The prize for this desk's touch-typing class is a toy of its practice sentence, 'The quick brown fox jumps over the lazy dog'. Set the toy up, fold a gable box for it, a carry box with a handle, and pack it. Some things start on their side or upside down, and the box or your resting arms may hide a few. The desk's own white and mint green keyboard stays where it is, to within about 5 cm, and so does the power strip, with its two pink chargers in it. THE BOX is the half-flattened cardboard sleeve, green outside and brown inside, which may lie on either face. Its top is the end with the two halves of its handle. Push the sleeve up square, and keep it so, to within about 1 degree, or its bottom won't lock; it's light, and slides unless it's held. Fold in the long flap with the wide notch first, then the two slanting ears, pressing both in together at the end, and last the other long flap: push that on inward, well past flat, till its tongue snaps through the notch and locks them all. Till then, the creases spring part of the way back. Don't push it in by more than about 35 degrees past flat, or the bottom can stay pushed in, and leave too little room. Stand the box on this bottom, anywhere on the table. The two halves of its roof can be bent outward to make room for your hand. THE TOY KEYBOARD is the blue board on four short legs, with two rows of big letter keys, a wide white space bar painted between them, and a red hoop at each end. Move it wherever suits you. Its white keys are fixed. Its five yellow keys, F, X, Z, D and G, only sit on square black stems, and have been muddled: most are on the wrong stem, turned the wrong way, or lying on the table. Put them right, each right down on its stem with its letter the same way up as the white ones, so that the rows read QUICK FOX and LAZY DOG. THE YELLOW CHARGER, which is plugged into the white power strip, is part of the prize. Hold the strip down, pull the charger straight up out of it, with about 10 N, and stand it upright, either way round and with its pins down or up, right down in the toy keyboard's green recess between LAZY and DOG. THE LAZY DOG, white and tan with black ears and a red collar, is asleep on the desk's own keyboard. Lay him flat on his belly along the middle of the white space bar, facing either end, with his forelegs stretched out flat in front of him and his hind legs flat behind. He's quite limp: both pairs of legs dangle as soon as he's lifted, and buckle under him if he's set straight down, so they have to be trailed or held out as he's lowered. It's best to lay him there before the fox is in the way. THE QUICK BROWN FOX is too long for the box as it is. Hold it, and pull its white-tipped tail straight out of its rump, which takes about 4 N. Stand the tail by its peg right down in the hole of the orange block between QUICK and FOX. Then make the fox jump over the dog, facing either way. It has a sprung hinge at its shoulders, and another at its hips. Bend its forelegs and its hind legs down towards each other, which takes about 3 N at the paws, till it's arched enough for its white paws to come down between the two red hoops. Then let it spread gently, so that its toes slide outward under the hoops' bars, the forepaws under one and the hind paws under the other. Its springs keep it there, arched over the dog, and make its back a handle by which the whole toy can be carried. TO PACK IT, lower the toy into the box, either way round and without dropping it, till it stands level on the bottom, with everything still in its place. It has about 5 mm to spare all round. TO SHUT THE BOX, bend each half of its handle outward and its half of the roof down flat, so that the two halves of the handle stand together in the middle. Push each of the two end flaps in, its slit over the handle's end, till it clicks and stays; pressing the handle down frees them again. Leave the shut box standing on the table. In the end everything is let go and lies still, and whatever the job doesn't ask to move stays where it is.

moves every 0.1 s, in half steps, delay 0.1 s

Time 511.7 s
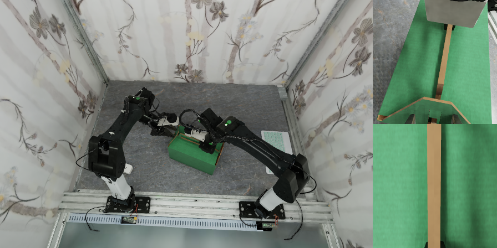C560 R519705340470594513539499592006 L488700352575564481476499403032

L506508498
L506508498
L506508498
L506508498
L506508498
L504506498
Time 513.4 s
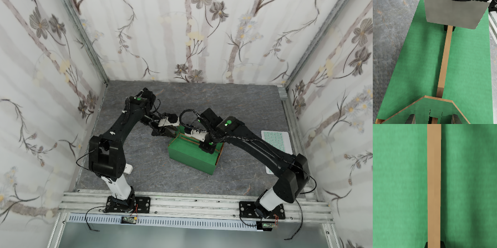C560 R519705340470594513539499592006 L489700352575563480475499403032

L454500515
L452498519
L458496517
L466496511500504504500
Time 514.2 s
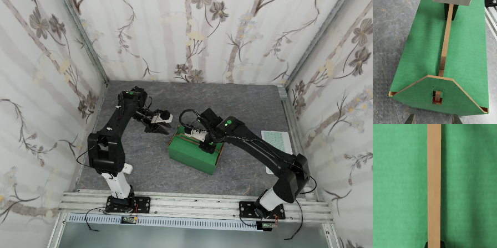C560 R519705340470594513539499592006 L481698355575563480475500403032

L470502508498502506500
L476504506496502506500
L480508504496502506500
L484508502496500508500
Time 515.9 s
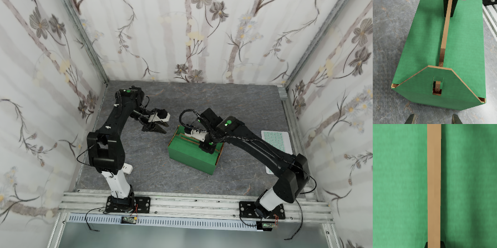C560 R519705340470594513539499592006 L478697356575563480474500403032

L490506502
L496504500
L498502500
hold
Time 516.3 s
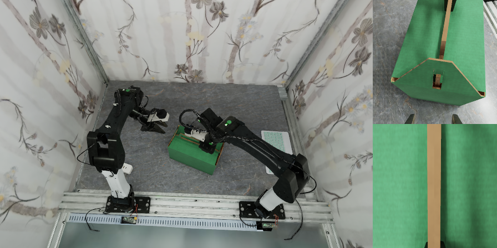C560 R519705340470594513539499592006 L477698356573565480474499403032

hold
R500494500500500500518
R500488500500500500518
R498488500500500500514
R492488508
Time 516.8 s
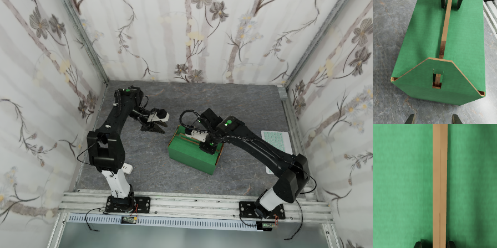C560 R521705339472595511539501592022 L477698356573565480474499403032

R490460512506500504500
R488430512506500506500
R488406514508500506500
R492400508506500504500
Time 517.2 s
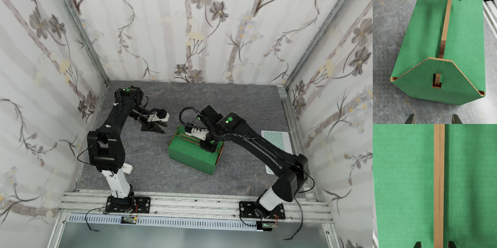C560 R520699339472595511539501592022 L477698356573565479474499403032

R498440502
R502478498
R528490492498500508510
R548478493502502522510
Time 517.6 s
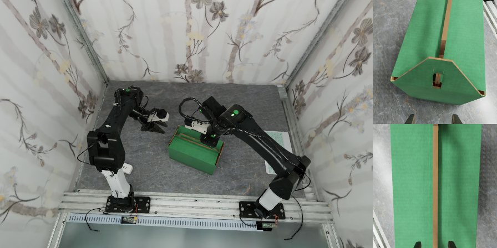C560 R520688339471595512539500592025 L477698356573565479474499403032

R548472495504502528505
R550458491515500540500
R542458485519496548500
R546480479523496550500
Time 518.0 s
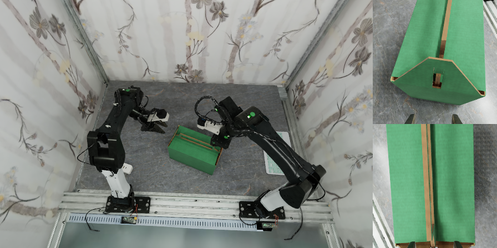C560 R532687337463592511543506590032 L477698356573565479474499403032

R544486481527494552500
R530500482533492549500
R518504488535490545500
R506502494535488539500
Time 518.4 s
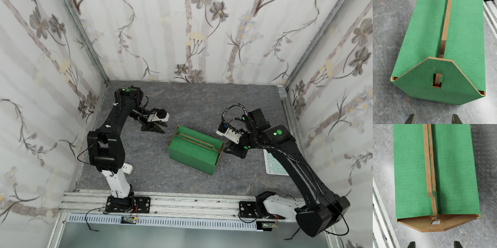C560 R544690330447583518546510588032 L477698356573565479474499403032

R496498502535488533500
R492496506532490528500
R492496506528492524500
R494494508526492520500
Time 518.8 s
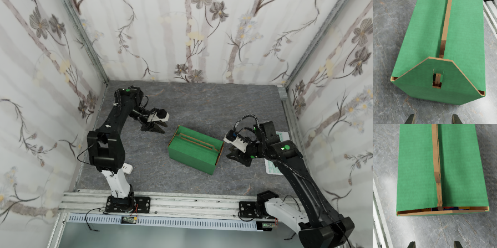C560 R547695327437574523543509590032 L477698356573565479474499403032

R494492510524494518500
R494494510524494516500
R494494508522494516500
R496494508522496514500
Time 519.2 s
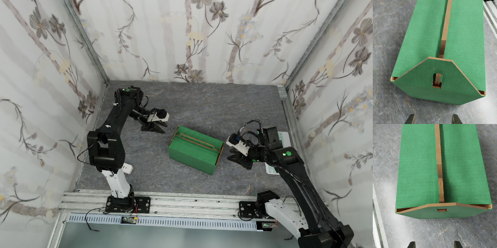C560 R548697326434570526543507590032 L477698356573565479474499403032

R496492508520496514500
R492488510520494512500
R492484512518494510500
R490484514516494508500
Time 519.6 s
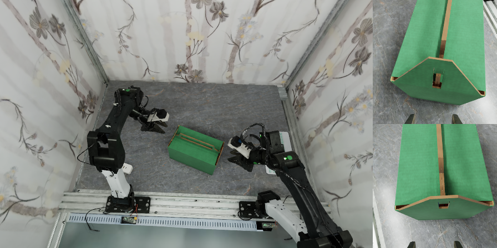C560 R548698325431567528542506590032 L477698356573565479474499403032

R492484512516496508500
R492486512514496508500
R492486512514498506500
R492486512514498506500
R492486512514498506500
R492486512514498506500
R492488512514498506500
R492488512514498506500
R492488512514498506500
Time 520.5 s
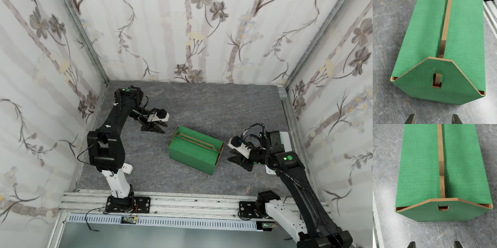C560 R548698325431566528542505591032 L477698356573565479474499403032

R492488512512498506500
R492488510512498506500
R492488510512498506500
R494488510512498506500
R494488510512498506500
R492488510512498506500
R492488510512498506500
R494488510512498506500
R494488510512498506500
R492488510512498506500
R492488510512498506500
R492488510512498506500
R494488510512498506500
R482496520512496506500
R470504528512496506500
R461508535512498506500
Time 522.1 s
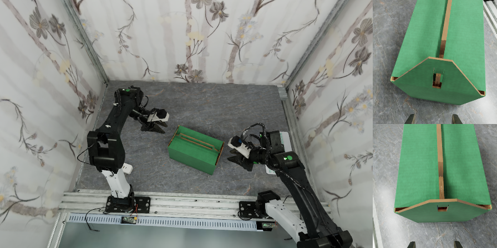C560 R548698326430566529541504591032 L477698356573565479474499403032

R459508539512500506500
R471500538514502506500
R473494538514504506500
R473488534516504506500
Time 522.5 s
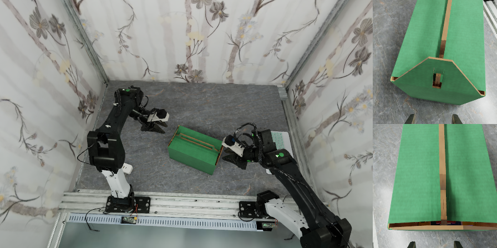C560 R543701328430566526540506592032 L477698356573565479474499403032

R472490528514502504500
R476492526512502504500
R480492524512502504500
R478486524512502506500
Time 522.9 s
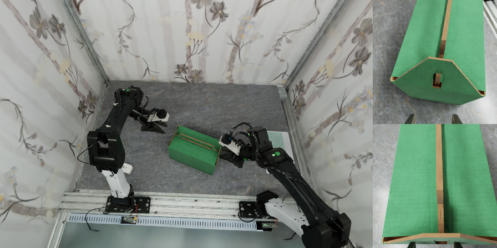C560 R540702330430566527540505592032 L477698356573565479474499403032

R474480526512502506500
R476480524512502506500
R478480524514502506500
R482476524516502508500
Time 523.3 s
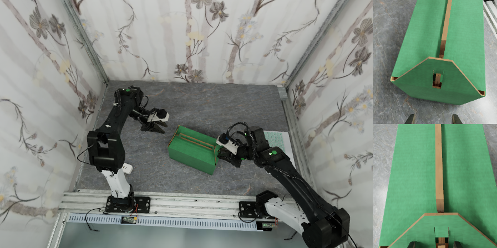C560 R538703330431567526540506591032 L477698356573565479474499403032

R484476522516500508500
R486476522516500508500
R486476520516500508500
R486476520516500508500
R486476520516500508500
R486476520516500508500
R486476520514500508500
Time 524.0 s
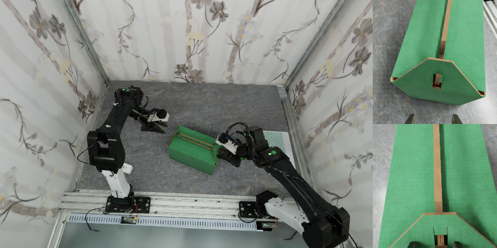C560 R538703331431567527541505591032 L477698356573565479474499403032

R488478518514500506500
R488480516514498506500
R488480516512498506500
R488480516512498506500
R488480516512498506500
R488480516514498506500
R488480516512498506500
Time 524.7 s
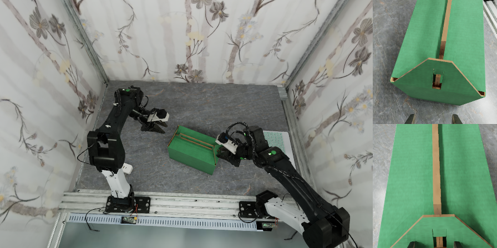C560 R537703331431567528541505591032 L477698356573565479474499403032

R490482514512498506500
R492484514510500506500
R492484512510500504500
R492484512510500504500
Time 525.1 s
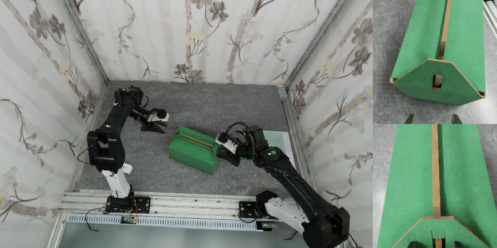C560 R537702332430566528541504591032 L477698356573565479474499403032

R492486510510500504500
R492486510508500504500
R492486510508500504500
R494486510508500504500
R494486510508500504500
R494486510508500504500
R494486510508500504500
R494486510508500504500
R504486506508500504500
R518486498508500504500
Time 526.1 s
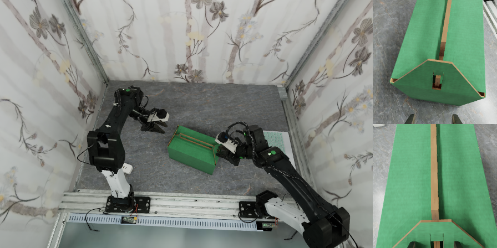C560 R537701332430565530541502591032 L477698356573565479474499403032

R534486487
R542486479
R540494473
R531500468494494500500
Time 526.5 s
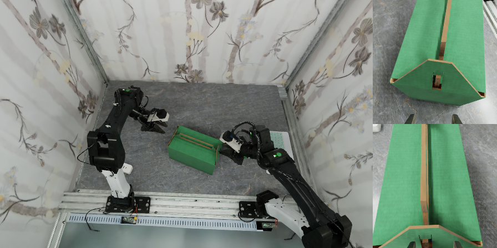C560 R541698333430562535543498590032 L477698356573565479474499403032

R526500470492492500500
R520496470494492500500
R518492474496494500500
R516490474498494502500
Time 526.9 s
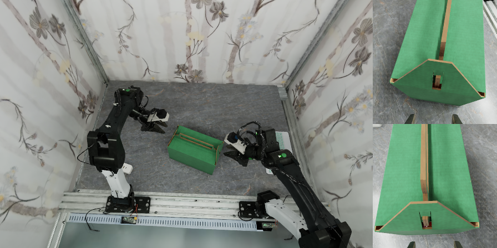C560 R545698331430563533542499591032 L477698356573565479474499403032

R518488476
R516490478
R510490480496496502500
R504494482496494502500
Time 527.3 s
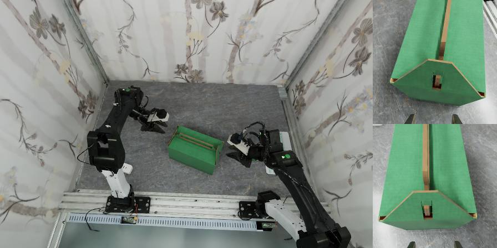C560 R547697330430563533542499591032 L477698356573565479474499403032

R502494484
R502496486
R502496486
R502496488
